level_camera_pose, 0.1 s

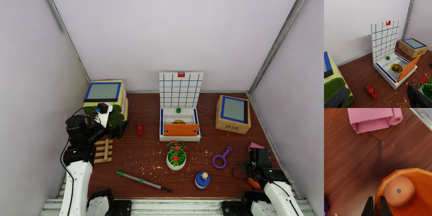R 422 820 275, 30 88 36, 76 1 -65, 8. L -190 576 423, 59 21 78, 80 -1 -60, 88. Camera 883, -1 78 63, 100 1 0
R605705319530588536576501435008 L453644356559521578580499440088

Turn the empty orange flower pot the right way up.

R605706321528588538577503437000 L453644356559521578580499440089
